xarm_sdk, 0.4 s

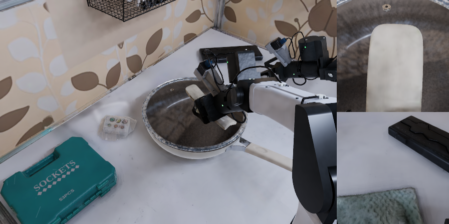R 376 -293 70, 89 6 -45, 8 -100 2, 95. L 381 50 134, 68 -16 -72, -23 -97 0, 67. Camera 79 538 673, 48 -53 -70, -74 -67 0
right.set_servo_cartesian([376.2, -293.2, 70.2, 177.6, -63.4, 6.8])
right.set_gripper_position(850)
left.set_servo_cartesian([381.1, 50.5, 133.9, -179.8, -44.1, -13.7])
left.set_gripper_position(597)

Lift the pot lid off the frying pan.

left.set_servo_cartesian([379.0, 50.6, 126.8, -179.4, -43.6, -15.5])
left.set_gripper_position(594)
